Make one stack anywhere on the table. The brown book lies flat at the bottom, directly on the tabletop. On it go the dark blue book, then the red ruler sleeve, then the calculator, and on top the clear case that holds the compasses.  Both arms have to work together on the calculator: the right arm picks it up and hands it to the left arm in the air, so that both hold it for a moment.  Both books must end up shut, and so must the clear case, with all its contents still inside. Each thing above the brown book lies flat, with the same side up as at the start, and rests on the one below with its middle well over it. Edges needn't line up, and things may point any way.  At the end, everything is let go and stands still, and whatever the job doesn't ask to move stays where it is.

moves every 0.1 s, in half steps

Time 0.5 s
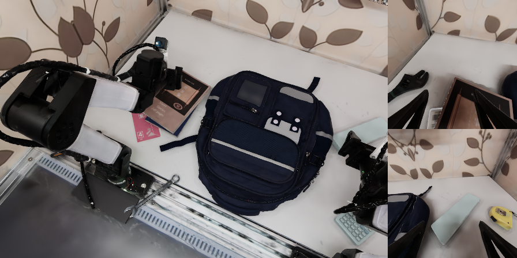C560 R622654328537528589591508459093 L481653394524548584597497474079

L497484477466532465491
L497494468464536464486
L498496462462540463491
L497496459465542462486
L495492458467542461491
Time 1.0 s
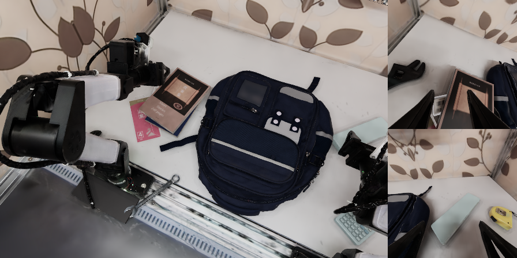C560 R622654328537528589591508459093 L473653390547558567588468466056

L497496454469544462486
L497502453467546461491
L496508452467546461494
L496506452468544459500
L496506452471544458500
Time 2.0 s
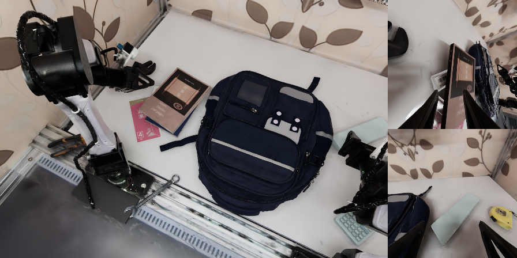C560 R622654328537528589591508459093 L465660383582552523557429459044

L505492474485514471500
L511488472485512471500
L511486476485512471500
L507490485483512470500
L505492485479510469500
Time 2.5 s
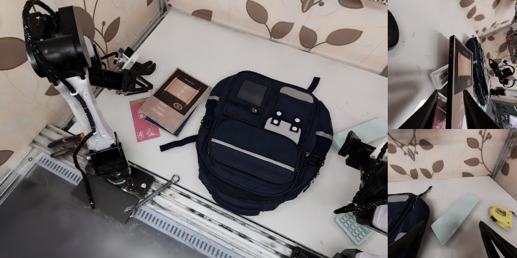C560 R622654328537528589591508459093 L464664381588546510546421459044

L508484482484506473500
L510478483487502476500
L511472485490498482500
L508474493490496482500
L507476494490494484500
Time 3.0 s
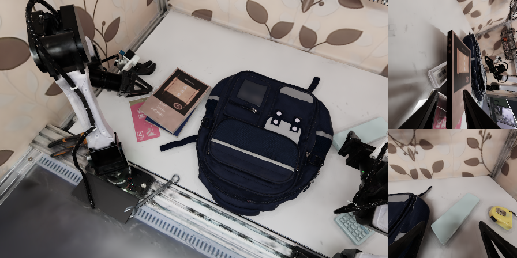C560 R622654328537528589591508459093 L464664379591542505540418459044

L507478494490494484500
L505482494491494487500
L504486495492496490500
L504492495494498495500
L502496496
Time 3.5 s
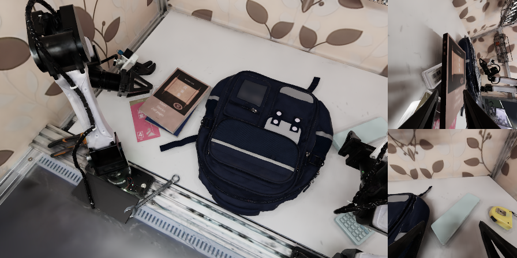C560 R622654328537528589591508459093 L465662379593537506536414463044

hold
hold
hold
hold
L504516495503500503500
L510528492506498507500
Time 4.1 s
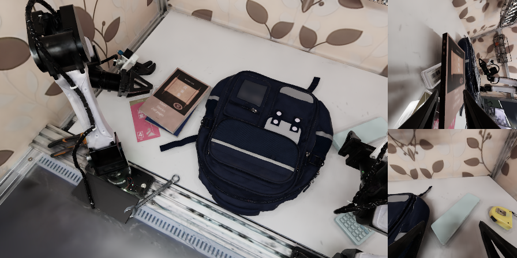C560 R622654328537528589591508459093 L465662378593536506536414464044

L511532490506498507500
L516524490506500505500
L516512499508500506500
L520506496509502504500
L516502499507500503500
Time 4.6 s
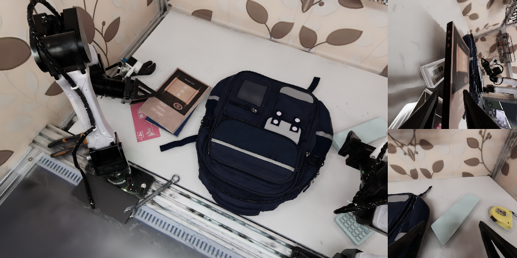C560 R622654328537528589591508459093 L467667376592538506537414465044

L513500500507500503500
L515500500507498503500
L519498498507500503500
L520498496506500501500
L514498502506500501500
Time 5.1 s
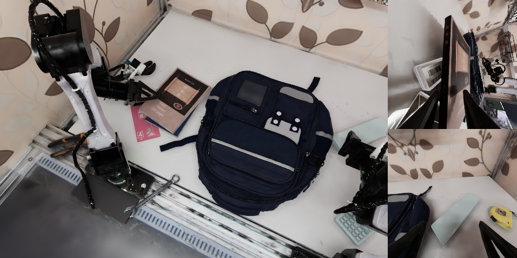C560 R622654328537528589591508459093 L470668374592538506538415465044

L510496502506498501500
L506494505506500501500
L505494504506500501500
L505494504506500501500
L505494504506500501500
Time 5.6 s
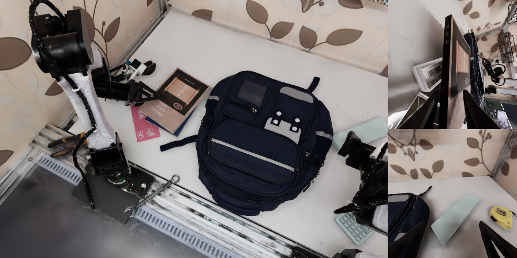C560 R622654328537528589591508459093 L470668374592538507538415465044

L505494504506500501500
L504496502
hold
hold
L501488498498500499460
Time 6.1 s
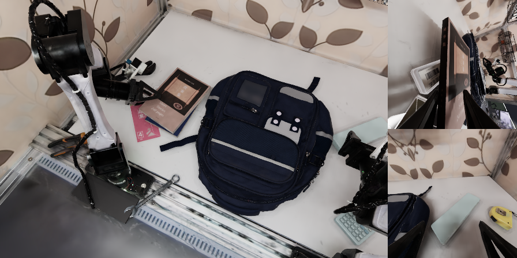C560 R622654328537528589591508459093 L471667374592538508539416463034

L503474499497500497460
L503462497494500493477
L501464498501504498479
L500466500502506501481
L500464500504508500482
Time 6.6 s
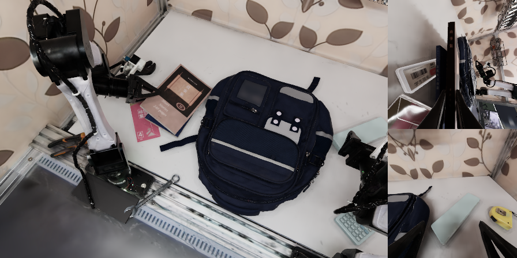C560 R622654328537528589591508459093 L473660373594533507533410470016

L499462502506508501484
L498462504509506500485
L496456509505500504486
L493448516501492507487
L492438518492484507487
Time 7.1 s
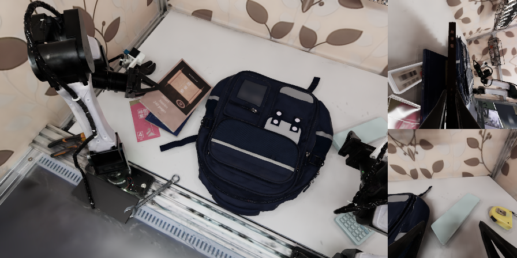C560 R622654328537528589591508459093 L473654374594533506533411469014

L491436520486478507490
L492456518485482504490
L494476513485488500490
L496492509487492499490
L496494509492496498490
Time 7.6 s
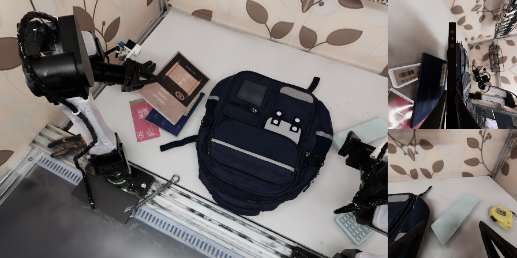C560 R622654328537528589591508459093 L472647375592537512539411477014

L496494509
L497492507
L497492507
L498494505
hold
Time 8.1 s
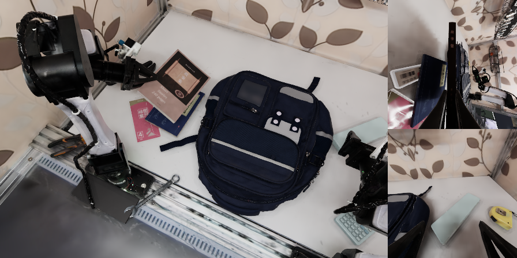C560 R622654328537528589591508459093 L472646376592538513540411477014

hold
hold
hold
hold
hold
L502494514502492496490
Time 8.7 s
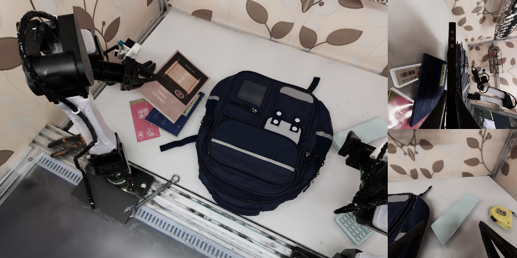C560 R622654328537528589591508459093 L472646376592538512539411479014

L505492527501484494490
L512490545502476492490
L523486556505474489490
L532480570508474488490
L539476579511474485490
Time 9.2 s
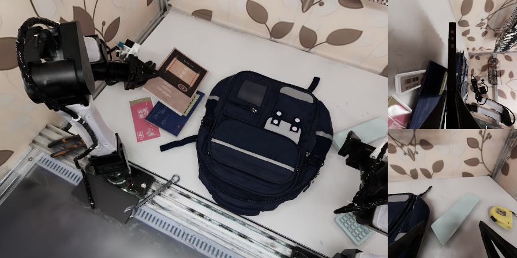C560 R622654328537528589591508459093 L473649382590538522541409491014

L542478587513474486490
L541476593517474488490
L542476605519472491490
L541484611520468494490
L541494613520464496490
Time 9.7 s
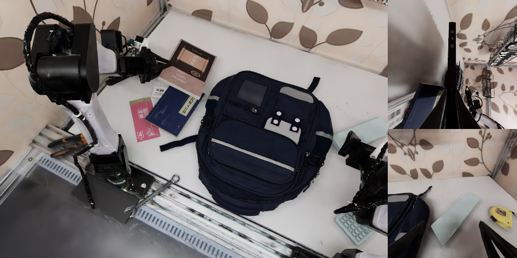C560 R622654328537528589591508459093 L483651395589533533534406502014

L541494613521462497490
L538490614526460496490
L534486612530458496490
L521468598535464496490
L514462594537462497490
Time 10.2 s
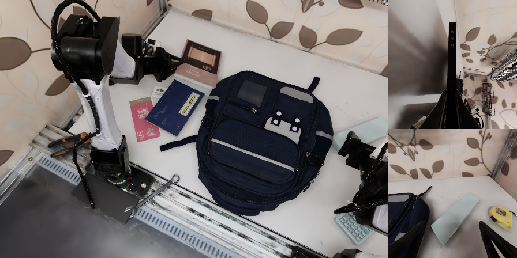C560 R622654328537528589591508459093 L492659406584533543531406511014

L508468587532462497490
L508474583532462497490
L504476579529464498490
L497474565529466500490
L492478556524470500490
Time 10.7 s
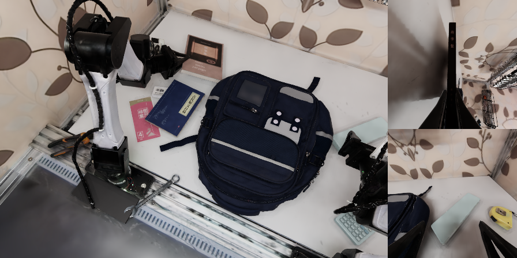C560 R622654328537528589591508459093 L496661413581529551528405510014

L488480550524474500490
L489484548523476502490
L491488544522476501490
L492492542521476503490
L490494542519476502490
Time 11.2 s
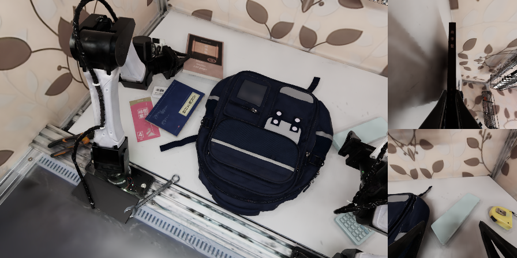C560 R622654328537528589591508459093 L497663415581526553527404507014

L486492540518476504490
L486490535516476503490
L485488533514476504490
L485488533514476504490
L485488533514476504490
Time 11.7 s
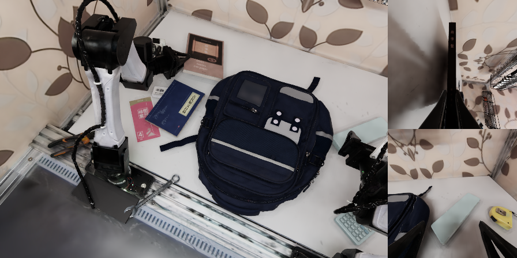C560 R622654328537528589591508459093 L497663415581526553526404506014

L485488533514476504490
L483488532514478504490
L482488529514480504490
L485488524512484503490
L485488519510486502490
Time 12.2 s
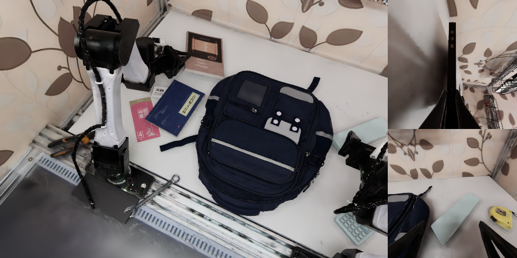C560 R622654328537528589591508459093 L497663418577526559528404506014

L489488515508490502490
L494488508506496501490
L499488502507500499490
L501488498
L503490497505504498490
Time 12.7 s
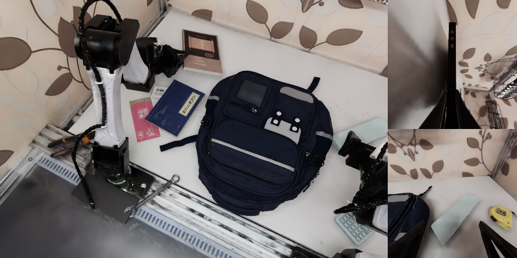C560 R622654328537528589591508459093 L495663420573526564529404506014

L503488497503504497490
L505488498503504497490
L505490498503504497490
L505490498503504499490
L504490500504504500490
L503490499
L503492499
L502492501
L502492501
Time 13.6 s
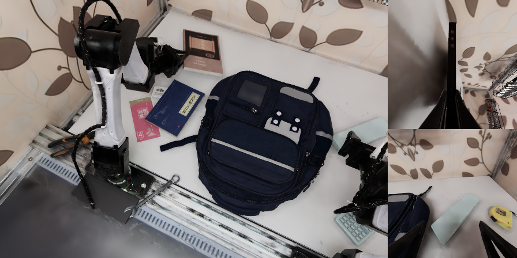C560 R622654328537528589591508459093 L495663419574525563528404505014

L501494503
L501494503
L501494503
L501502503
L501512503
L499526502501500512514
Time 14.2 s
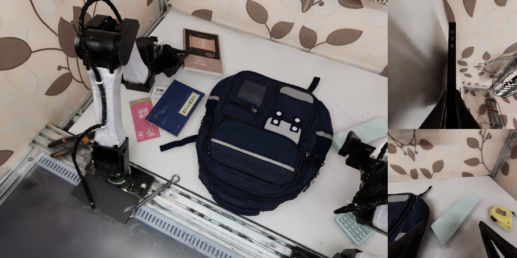C560 R622654328537528589591508459093 L496663419574524563529404503014

L496542500498500523500
L497550501494500537511
L497558501488498550500
L490552493486496544505
L481538483487494534505
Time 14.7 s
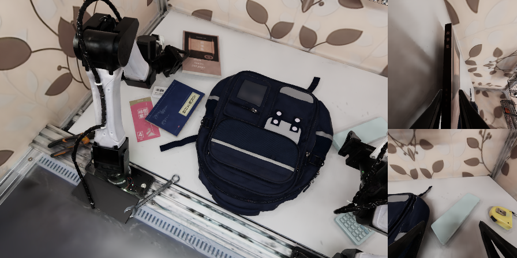C560 R622654328537528589591508459093 L495666420570534563545411499029

L474534475487494525508
L472536470485496519505
L467536467482494520507
L461530469481494522500
L459524470482494525506
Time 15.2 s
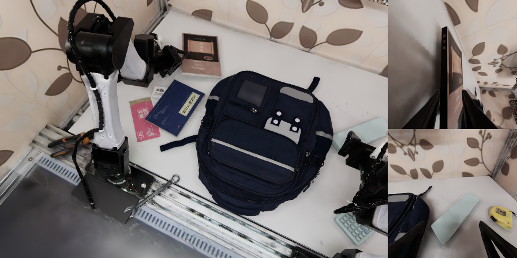C560 R622654328537528589591508459093 L492665418567539563551414498040

L460524468482494525500
L468512470479494521510
L476510467472494518509
L474512451470510513517
L468510439471526511513
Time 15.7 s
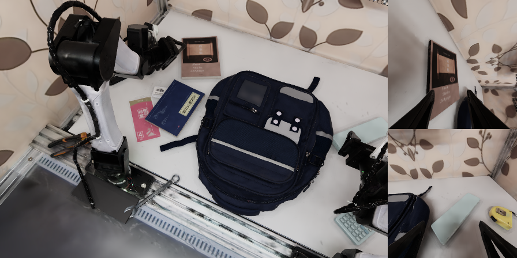C560 R622654328537528589591508459093 L488655416566540564557418493060

L464514420472536509516
L471518401471542506510
L480522381470544504513
L484526372471544502508
L484532367470542499512
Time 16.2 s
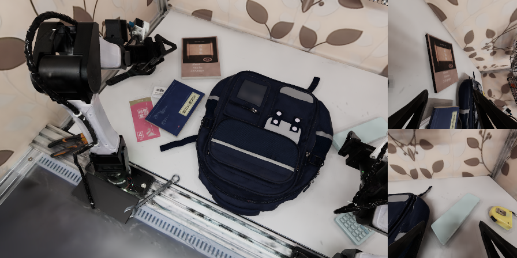C560 R622654328537528589591508459093 L480649406576542549558421479082

L484536363468542498508
L484542356466542498508
L486542357464540497500
L495534381467532496500
L499526392468532492500
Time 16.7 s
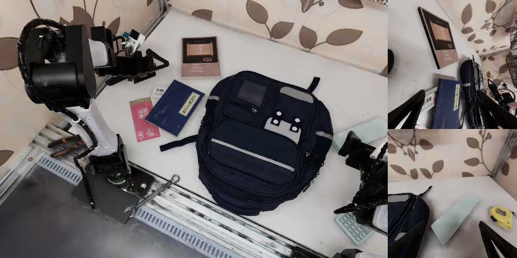C560 R622654328537528589591508459093 L474652391583546532555422470092

L502522400470530493500
L500524403468528492500
L505528408465524490500
L509530414461524489500
L509526423461522489500
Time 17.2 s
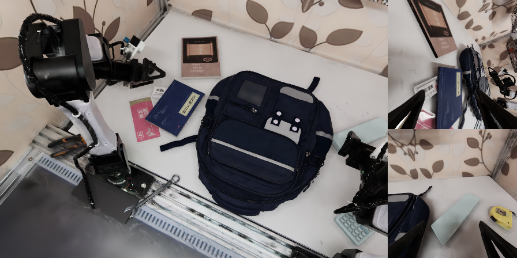C560 R622654328537528589591508459093 L472654384585547522552424461092

L508524429464520488500
L510520430464518488500
L510518430464518488500
L511516432461516489500
L510512434461514489500
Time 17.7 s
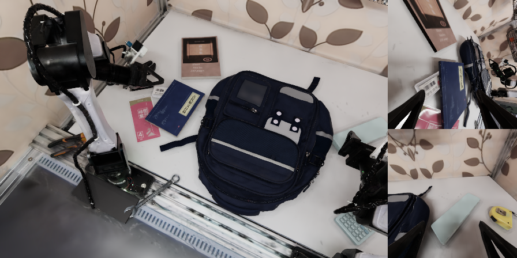C560 R622654328537528589591508459093 L471658381587547512547425453092

L511508437461508489500
L511504441458506490500
L512502444458502490500
L512502446458502492500
L512502446456500491500
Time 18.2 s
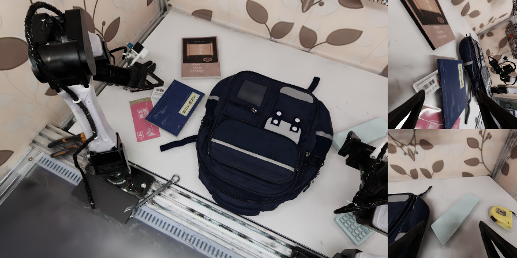C560 R622654328537528589591508459093 L472659380588547509545424452092

L511500448458500492500
L510496454464500492500
L509492460470500493500
L507492466474500495500
L507494470477500496500
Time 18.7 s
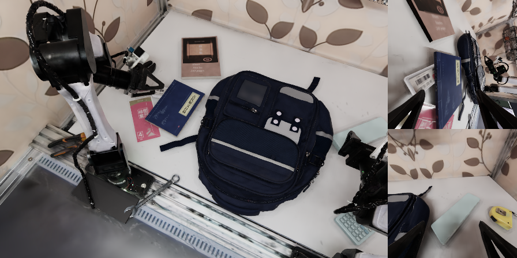C560 R622654328537528589591508459093 L472659377589545504543419460092

L506494477484500497500
L504496482488500497500
L503498488492500498500
L502498492
L502500496
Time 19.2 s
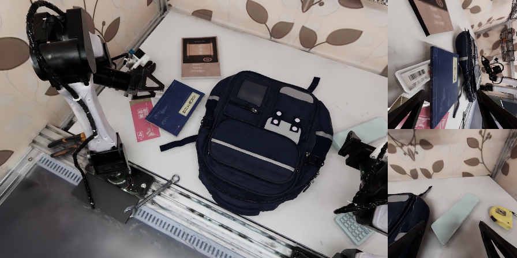C560 R622654328537528589591508459093 L473659374590544501542416466092

hold
hold
hold
hold
L507512499
L513522495
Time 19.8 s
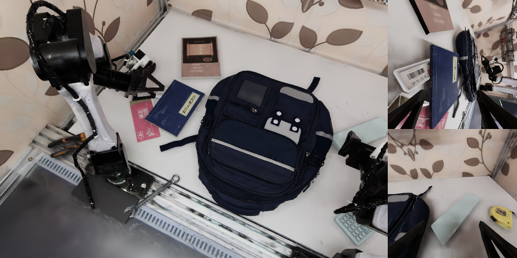C560 R622654328537528589591508459093 L473660373590544501542416467092

L515528496
L517522501
L517514506
L518510504
L517504506505498498500
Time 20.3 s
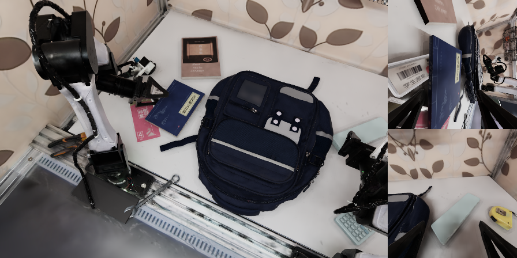C560 R622654328537528589591508459093 L476664370589545499542415468092

L517500506507498499500
L518498508507498499500
L515498507509500500500
L509498509507500499500
L505498509506498501500
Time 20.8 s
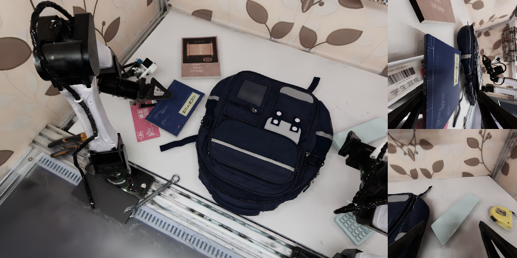C560 R622654328537528589591508459093 L478664370590543500541415468092

L503498508506500501500
L503498508506500501500
L503498508506500501500
L503498508505500502500
L501498507505500502500
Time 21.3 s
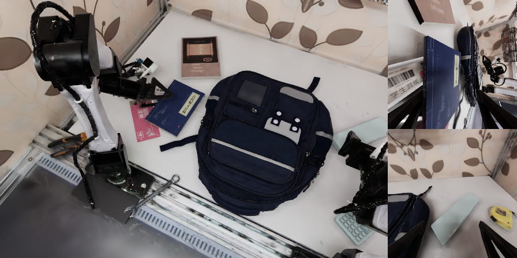C560 R622654328537528589591508459093 L479664370590543501541415467092

L500498504
hold
hold
hold
hold
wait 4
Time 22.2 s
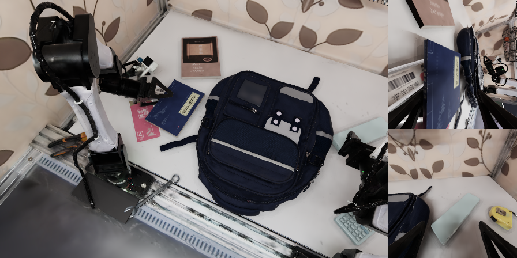C560 R622654328537528589591508459093 L479664371590544502542416465092

L501496498496500500477
L500490500492500498477
L502486501488500497464
L503480503486500496476
L504478506486500496465
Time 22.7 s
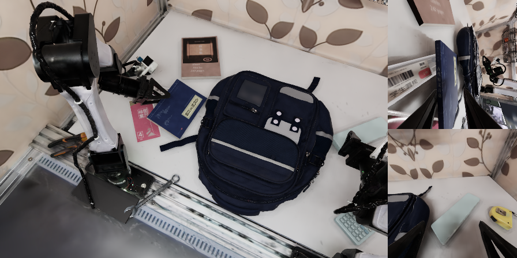C560 R622654328537528589591508459093 L479663371590544500542415469046

L505480504485500495477
L505480502485500495464
L505480502483500494476
L501450512484486493491
L496420523489472491491
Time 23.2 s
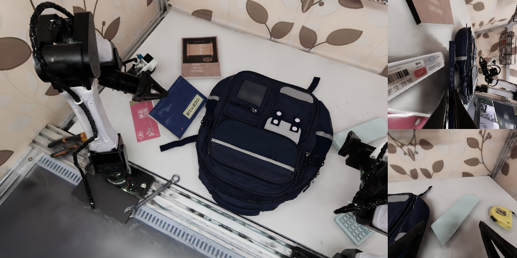C560 R622654328537528589591508459093 L479659371590544498543413476009

L497426521493474492491
L500444515496482489491
L501476512492488488491
L500490509491492487491
L502490510494494489491
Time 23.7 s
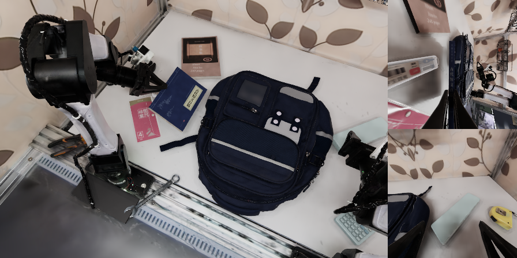C560 R622654328537528589591508459093 L479652372589545505545413480009

L502490510497494488491
L503490508497496488491
L503490508499498488491
L504492506502498492491
L503490503
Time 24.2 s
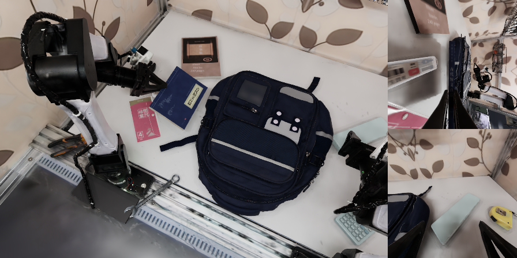C560 R622654328537528589591508459093 L479651373591541506542411484009

L501492503
L499494502
hold
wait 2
L501492516503496499491
L503488532502490496491
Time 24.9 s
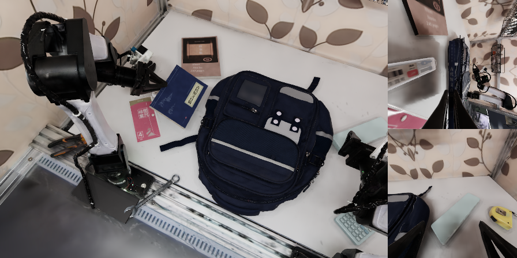C560 R622654328537528589591508459093 L479651374591540507541410484009

L507484556501484494491
L514482575499480493491
L520484586500480491491
L523484594502480492491
L526488598502482492491
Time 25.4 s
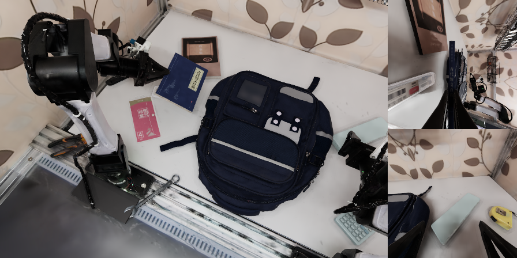C560 R622654328537528589591508459093 L481649386591537518539408490009

L524494601502482492491
L525498604502482492491
L526498606503482493491
L525496608507482494491
L525498613508480497491
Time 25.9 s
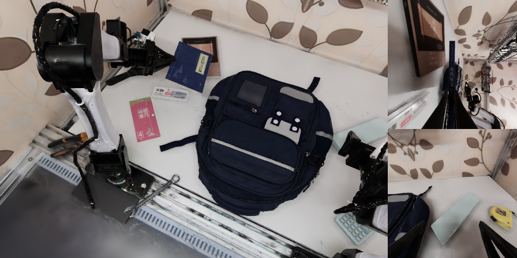C560 R622654328537528589591508459093 L486649400592531524533405498009

L523502614509478500491
L522506616509476500491
L522510616511472501491
L519512612511472501491
L513506592513474501491
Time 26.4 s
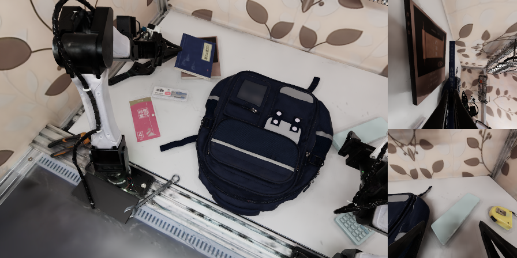C560 R622654328537528589591508459093 L490653415591529530529404504009

L510506584514474502491
L509506577517474501491
L510508575517476501491
L510508569517478501491
L506498560516480503491
